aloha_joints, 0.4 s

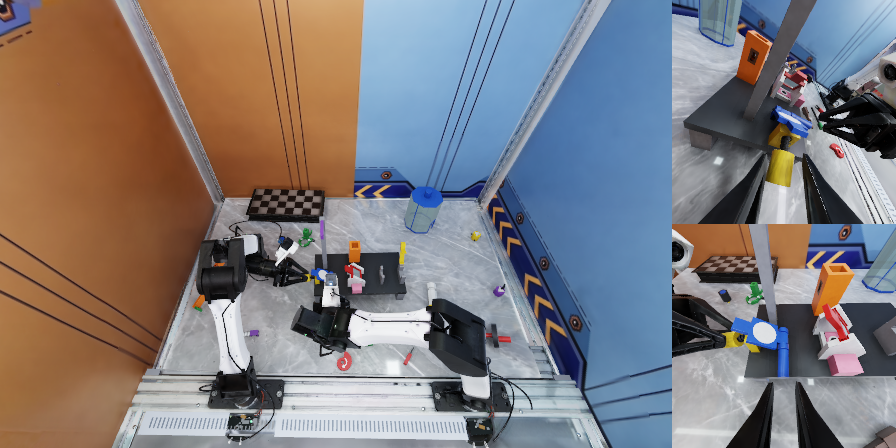R joints 75 114 77 -29 53 61, 245 75 104, 85 2 -53, 3 -100 0, 22. L joints 4 127 78 -80 73 97, 323 168 90, -10 -97 -23, -85 -4 52, 37. Camera -131 52 897, 64 1 -77, 1 -100 -1
[0.064, 2.220, 1.369, -1.396, 1.281, 1.697, 0.39, 1.301, 1.983, 1.342, -0.498, 0.931, 1.058, 0.23]

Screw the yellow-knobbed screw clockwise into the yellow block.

[0.054, 2.255, 1.388, -1.466, 1.293, 1.692, 0.38, 1.301, 1.983, 1.342, -0.498, 0.931, 1.058, 0.22]
